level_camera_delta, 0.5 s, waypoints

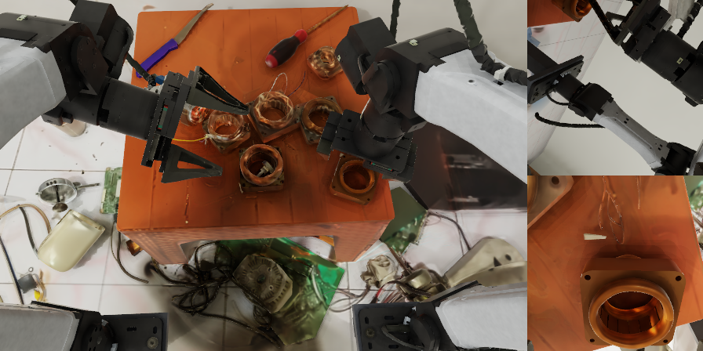R 158 538 234, 0 100 1, 94 1 -35, 93. L -40 412 209, 93 34 -16, 37 -79 49, 92. Camera 615, 2 93 37, 100 -2 0

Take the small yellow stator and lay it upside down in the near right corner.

R503454492498500499501 L500500500500500500501
